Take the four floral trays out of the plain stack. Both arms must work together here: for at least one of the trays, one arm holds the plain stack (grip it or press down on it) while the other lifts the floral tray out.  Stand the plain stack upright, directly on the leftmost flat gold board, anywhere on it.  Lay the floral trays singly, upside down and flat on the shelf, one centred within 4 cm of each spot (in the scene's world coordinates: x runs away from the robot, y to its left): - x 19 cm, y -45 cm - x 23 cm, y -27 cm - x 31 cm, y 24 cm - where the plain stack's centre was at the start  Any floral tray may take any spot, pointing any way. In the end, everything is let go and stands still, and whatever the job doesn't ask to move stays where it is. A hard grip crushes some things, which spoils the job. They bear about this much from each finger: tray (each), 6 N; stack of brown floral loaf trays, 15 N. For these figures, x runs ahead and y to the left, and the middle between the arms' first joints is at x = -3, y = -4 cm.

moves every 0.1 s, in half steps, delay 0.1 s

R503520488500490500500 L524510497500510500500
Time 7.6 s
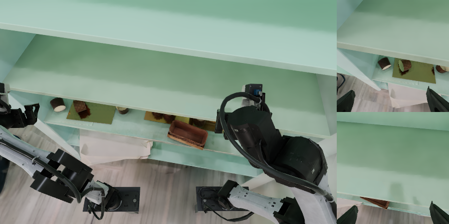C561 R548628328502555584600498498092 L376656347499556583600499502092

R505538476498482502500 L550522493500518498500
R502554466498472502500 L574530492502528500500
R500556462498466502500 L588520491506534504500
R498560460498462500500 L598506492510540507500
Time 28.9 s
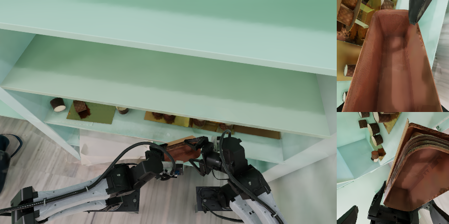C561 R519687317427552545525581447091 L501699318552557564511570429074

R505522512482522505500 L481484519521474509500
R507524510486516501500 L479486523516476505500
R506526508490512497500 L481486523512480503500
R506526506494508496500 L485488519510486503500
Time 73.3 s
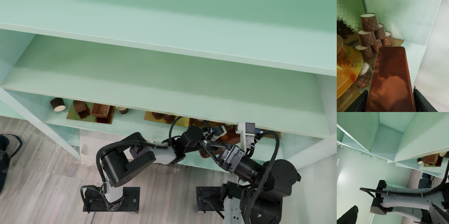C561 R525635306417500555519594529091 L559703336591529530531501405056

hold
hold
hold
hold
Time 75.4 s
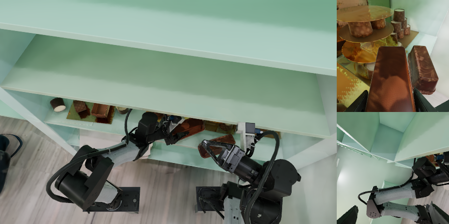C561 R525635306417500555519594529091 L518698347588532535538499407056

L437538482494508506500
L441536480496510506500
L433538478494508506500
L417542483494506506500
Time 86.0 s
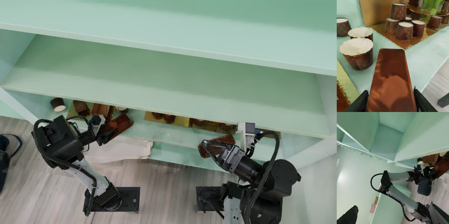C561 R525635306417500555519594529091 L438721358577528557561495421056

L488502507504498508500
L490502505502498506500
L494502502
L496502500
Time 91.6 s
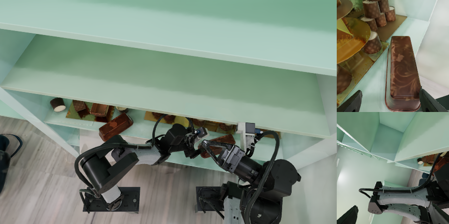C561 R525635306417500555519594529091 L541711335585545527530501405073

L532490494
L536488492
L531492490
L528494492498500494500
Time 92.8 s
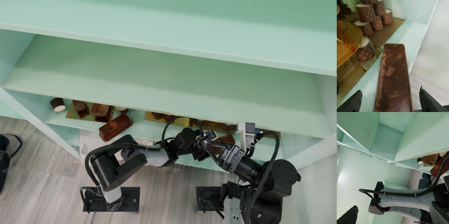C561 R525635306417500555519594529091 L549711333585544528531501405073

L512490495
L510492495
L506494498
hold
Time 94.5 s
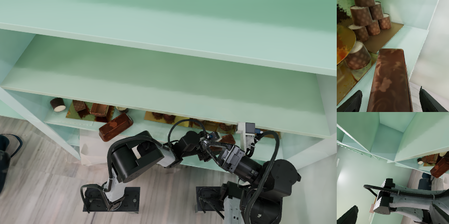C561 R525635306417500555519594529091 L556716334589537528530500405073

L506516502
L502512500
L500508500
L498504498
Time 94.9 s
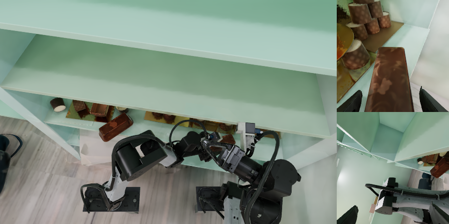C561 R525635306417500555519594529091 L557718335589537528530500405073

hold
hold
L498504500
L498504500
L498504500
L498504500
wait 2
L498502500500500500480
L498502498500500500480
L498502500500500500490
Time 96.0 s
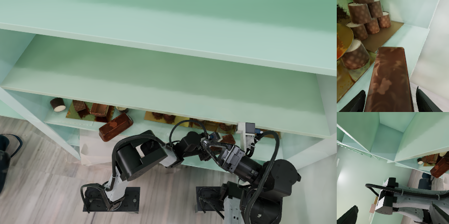C561 R525635306417500555519594529091 L557718335589536528530500405060

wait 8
L500502502
L502502506
L505502510
L507502512
L507500510
L506500508
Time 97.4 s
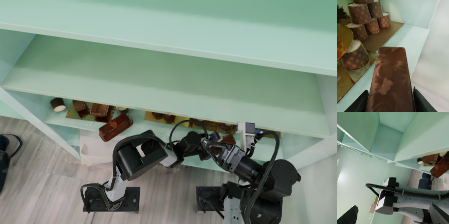C561 R525635306417500555519594529091 L558718335589536528530500405055

L504500508
L504500508
L504500508
L504500508
L502500506
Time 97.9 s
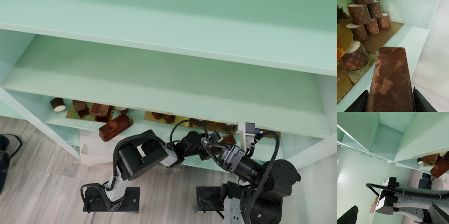C561 R525635306417500555519594529091 L558718335589536527530499404055

L500500506
L500500504
hold
hold
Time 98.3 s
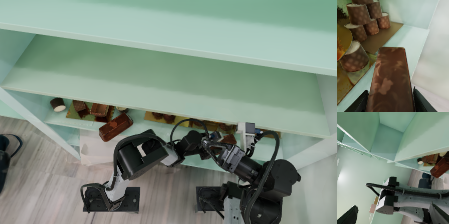C561 R525635306417500555519594529091 L559718336589536527529499404055

hold
L500490502502500498500
L500480502504500496500
L500462504506500492500
L502446504507500490500
L504428504509500487500
L504410504511500485500
L506398504511500483500
L506396504511500485500
L506416504509500487500
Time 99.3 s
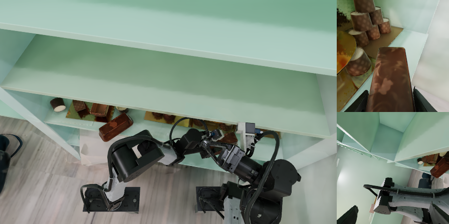C561 R525635306417500555519594529091 L558713336590535527529499404055

L506432504509500487500
L504446502507500490500
L502452500507500490500
L504450502507500490500
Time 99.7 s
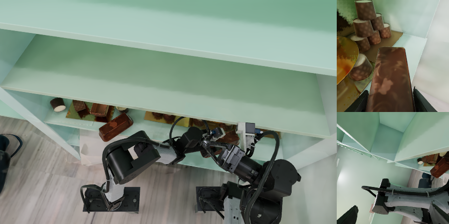C561 R525635306417500555519594529091 L559709336590534527529500404055

L504450502507500490500
L504456502507500490500
L502470500506500494500
L502486500
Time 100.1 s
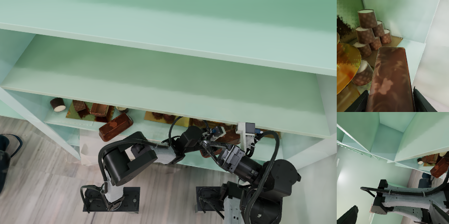C561 R525635306417500555519594529091 L559704336591530528529501404055

L502496500
hold
hold
L524498493
L547496485498498502500
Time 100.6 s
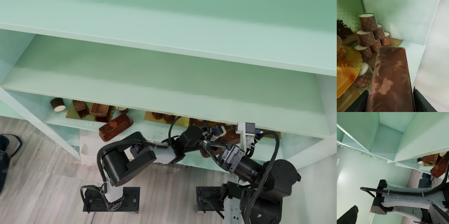C561 R525635306417500555519594529091 L560703336592528528529501404055

L569498480496498504500
L580516469492498508500
L578534469491496511500
L576546471489494513500
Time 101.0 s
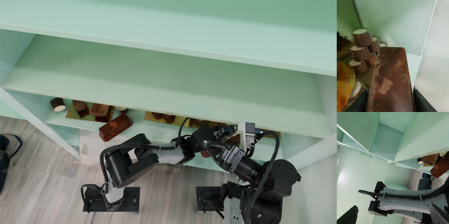C561 R525635306417500555519594529091 L571696334592526528528504404055

L579548473489494511500
L581546473489494511500
L581556477489494511500
L581562479489492511500
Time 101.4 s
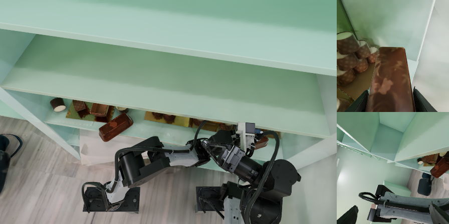C561 R525635306417500555519594529091 L584696330592529528529503404055

L577570481491492511500
L573582486491494511500
L574590492491494511500
L568594496491494511500
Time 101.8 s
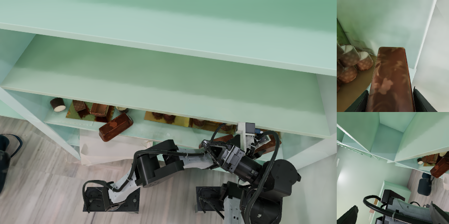C561 R525635306417500555519594529091 L598699328591530530530502405055

L560602496491496511500
L554606495490498509500
L534604492490498509500
L515602489491498511500
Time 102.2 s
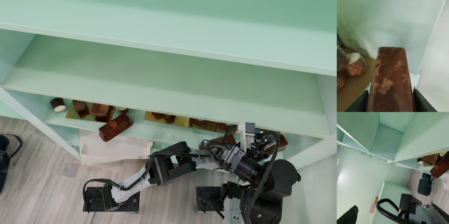C561 R525635306417500555519594529091 L608707330590531531532502405055

L505588486490498509500
L505574486492500506500
L505562484492500506518
L503558484494500506518
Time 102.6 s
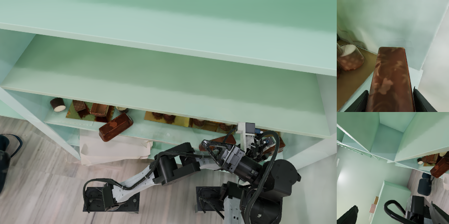C561 R525635306417500555519594529091 L609714330589532531532501405059

L503554484494500506510
L501556484492500506500
L501558484492500508500
L501558484492500508500
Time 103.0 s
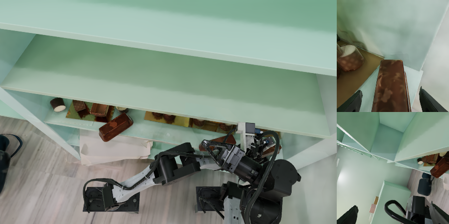C561 R525635306417500555519594529091 L609713330590532531532501405073

L499536486494500506500
L499500490
L498460498
L496434502
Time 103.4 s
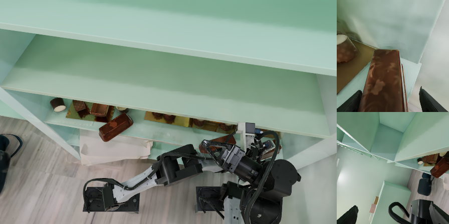C561 R525635306417500555519594529091 L609720328588537530532500405073

L472416506500500496500
L447402511502500494500
L423410515502500494500
L411436517
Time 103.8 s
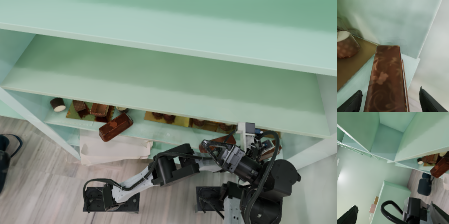C561 R525635306417500555519594529091 L605716327587540529532500405073

L403466524500502500500
L399484522
L401482516500506502500
L407472512502506500500
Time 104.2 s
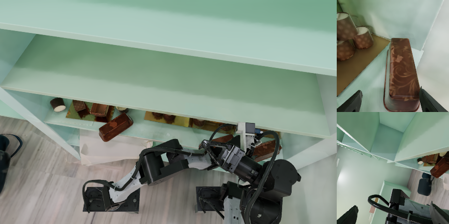C561 R525635306417500555519594529091 L591714329586541530533498406073

L404474510502506502500
L402476510504506500500
L404478508504508500500
L404482506504508502500
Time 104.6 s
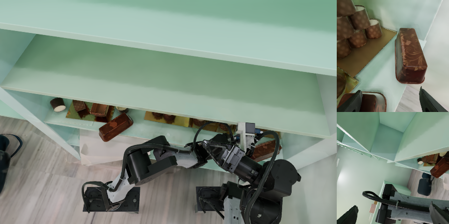C561 R525635306417500555519594529091 L576713331586542529533498406073

L410482503504508500500
L420480501504506500500
L432484500502506500500
L454482499504506498500
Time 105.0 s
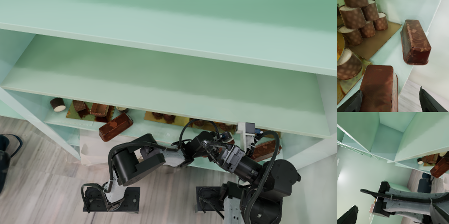C561 R525635306417500555519594529091 L564713332585544529533498405073

L458482499504506498500
L458484499504506498500
L458484499504504498500
L462484500
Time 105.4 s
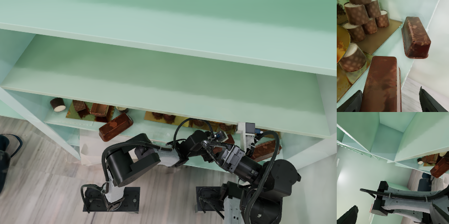C561 R525635306417500555519594529091 L559713333586544528532498405073

L464484498
L464484498
L466484498
L466484498504504500500
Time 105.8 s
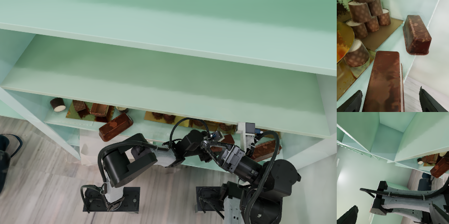C561 R525635306417500555519594529091 L556713333586544528532498405073

L472484498
L478484497
L480488497
L480492497
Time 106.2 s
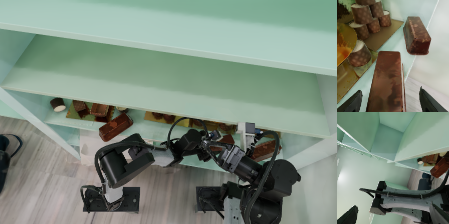C561 R525635306417500555519594529091 L555712333586543528532499405073

L480492497
L480492497
L486492497
L492496496
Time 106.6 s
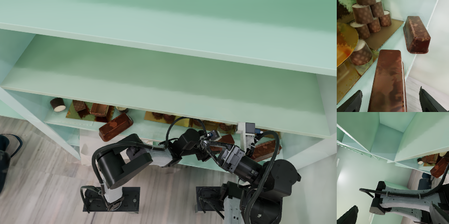C561 R525635306417500555519594529091 L553711333586543528531499405073

L496500496
L496502500
hold
hold
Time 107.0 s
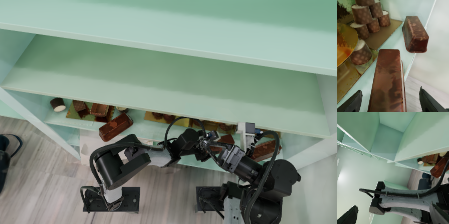C561 R525635306417500555519594529091 L552711333586543527530500405073

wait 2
L504508504500500496500
L508516508502502492500
L513528511502502492500
L511554509498502498500
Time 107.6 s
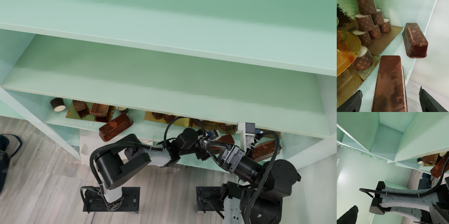C561 R525635306417500555519594529091 L553708334589537528530501404073

L508560506
L508552504496500502500
L508542506
L510542505
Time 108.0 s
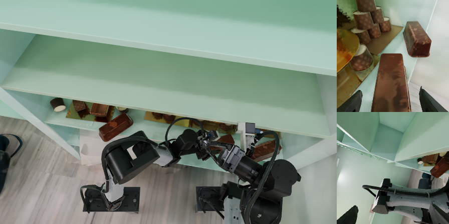C561 R525635306417500555519594529091 L554713335589535527529501404073

L508538504496500502500
L510532505
L512530505
L512526505
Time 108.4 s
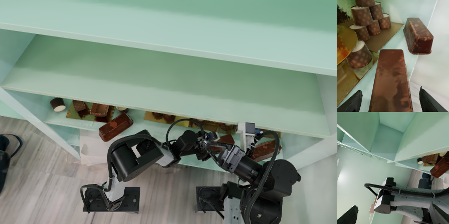C561 R525635306417500555519594529091 L555716335589536527529501404073

L512520505
L512514505
L512512505
L512512505
L512512505
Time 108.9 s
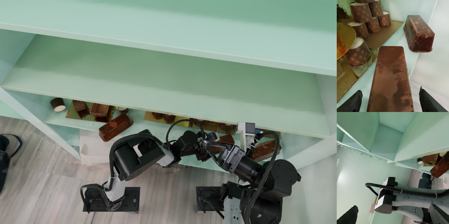C561 R525635306417500555519594529091 L555718335589536527529500404073

L510510505
L508502504
L506498502
hold
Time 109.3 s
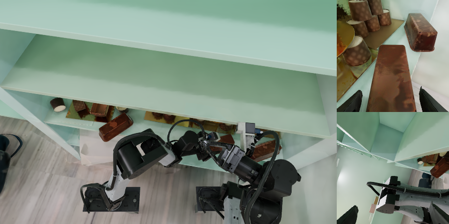C561 R525635306417500555519594529091 L556720336589537527529500404073

hold
hold
hold
hold
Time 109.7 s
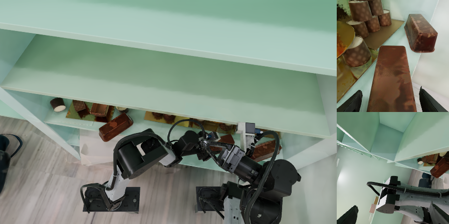C561 R525635306417500555519594529091 L556719336589536527529500404073

hold
L500500500500500500481
L500500500500500500481
L500500500500500500490
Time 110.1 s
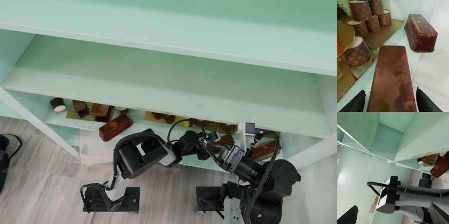C561 R525635306417500555519594529091 L556719336589536527529500404060

hold
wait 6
L506500502
L510500505
L514500507
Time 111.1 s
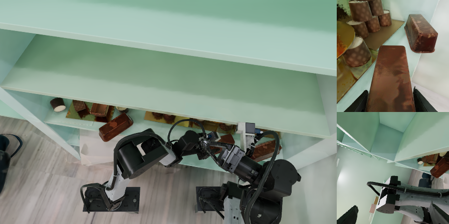C561 R525635306417500555519594529091 L557719336589536527529500404056

L514502505
L508504504
L502508500
L500508498
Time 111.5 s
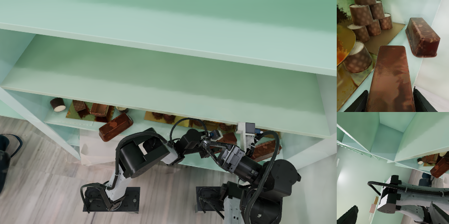C561 R525635306417500555519594529091 L559718338590535527529500404056

L498508498
L498506498
L498506498
L500506498
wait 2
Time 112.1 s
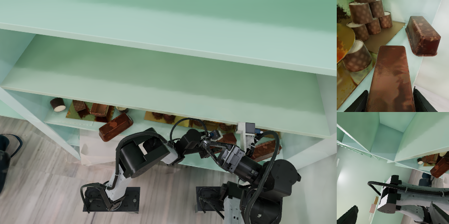C561 R525635306417500555519594529091 L559719337589536527529500404056

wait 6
L500488500502500498500
L502478500502500496500
L502462502504500492500
L504444502507500488500
L504426504507500488500
L504408504509500485500
L504400504509500485500
L506404504509500485500
L504428504507500490500
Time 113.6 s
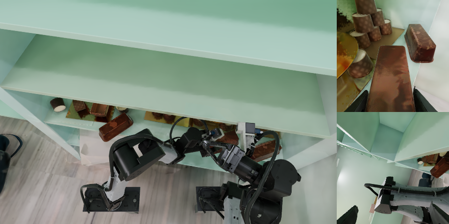C561 R525635306417500555519594529091 L559712337590534527529500404056

L502446502505500490500
L500458500506500492500
L500460500504500492500
L500460500504500492500
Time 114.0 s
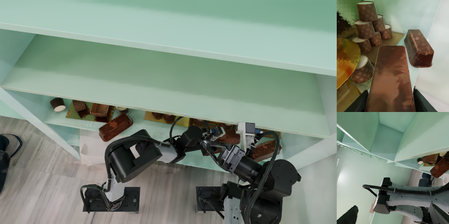C561 R525635306417500555519594529091 L559709338590532528529501404056

L500460500506500492500
L500466500504500494500
L498480500
L498494500
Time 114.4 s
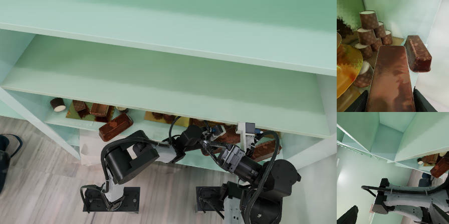C561 R525635306417500555519594529091 L560705338591529528529501404056

hold
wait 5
L476498507500502500500
L455494515500506500500
L429496516498512502500
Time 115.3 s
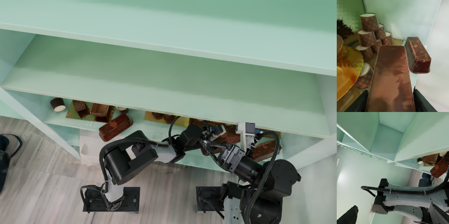C561 R525635306417500555519594529091 L559703338592528528529501404056

L413504519498516504500
L417512511500522504500
L420512505500526502500
L420512501500526500500
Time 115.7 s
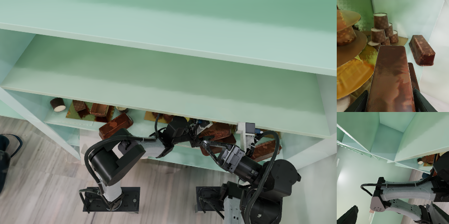C561 R525635306417500555519594529091 L546701345592529526527499404056

L418510501500526500500
L418514497502526500500
L416516495502526500500
L423520493502526500500
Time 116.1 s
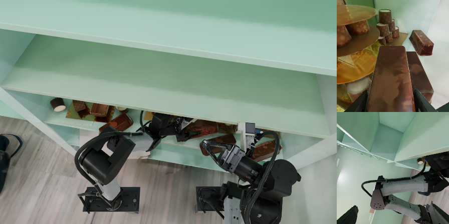C561 R525635306417500555519594529091 L532702349594529519521497402056

L429534484502524502500
L439544478504524504500
L444550473504522504500
L461552476504520504500
